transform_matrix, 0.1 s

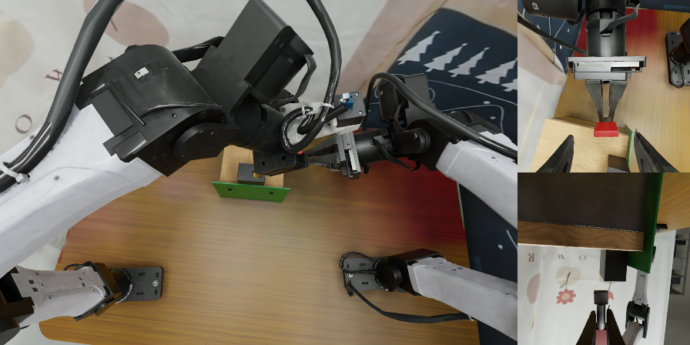R 233 -109 180, -4 93 -36, -100 -7 -5, 8. L 229 -84 259, 10 -63 -77, -100 -7 -7, 54. Camera 85 -3 609, 27 -3 -96, -4 -100 2
right matrix: 0.072 -0.997 -0.043 0.233 -0.356 -0.065 0.932 -0.109 -0.932 -0.052 -0.360 0.180; gripper: 0.008
left matrix: 0.004 -0.995 0.099 0.229 -0.771 -0.066 -0.633 -0.084 0.637 -0.074 -0.767 0.259; gripper: 0.054

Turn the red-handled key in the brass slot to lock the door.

right matrix: 0.072 -0.996 -0.042 0.233 -0.356 -0.066 0.932 -0.109 -0.932 -0.052 -0.359 0.180; gripper: 0.000
left matrix: 0.002 -0.995 0.100 0.229 -0.767 -0.066 -0.638 -0.087 0.641 -0.075 -0.764 0.246; gripper: 0.055
